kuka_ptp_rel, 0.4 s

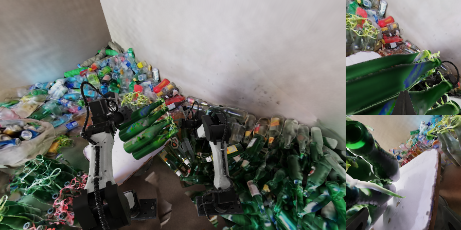R joints 5 141 67 67 -72 43, 460 4 66, 22 97 -4, 62 -17 -77, 92. L joints 17 71 63 -26 36 -13, 371 209 286, 81 -37 -46, -9 -85 51, 0. Camera -110 31 827, 64 -4 -77, -5 -100 1

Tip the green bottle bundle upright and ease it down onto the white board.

R: PTP_REL {A1 -0.08, A2 0.25, A3 -0.20, A4 -0.38, A5 0.39, A6 0.14}
R: GRIP(94.0)
